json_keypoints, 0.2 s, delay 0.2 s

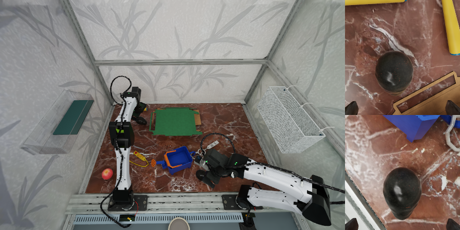R 119 -122 96, 17 27 -95, 85 -53 0, 94. L 530 302 105, 27 6 -96, 90 -39 22, 94. Camera -133 63 882, 65 0 -76, -1 -100 -1
{"right": {"points": [99.0, -154.7, 209.6, 70.8, -92.5, 95.7, 167.4, -152.3, 95.9]}, "left": {"points": [498.2, 294.5, 220.3, 581.0, 279.8, 117.6, 479.3, 323.6, 92.2]}}

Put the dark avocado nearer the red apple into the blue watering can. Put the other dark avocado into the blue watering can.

{"right": {"points": [98.4, -155.7, 209.0, 69.9, -94.2, 94.8, 166.5, -154.0, 95.0]}, "left": {"points": [496.6, 296.4, 214.1, 576.1, 282.7, 108.7, 473.1, 325.3, 86.7]}}
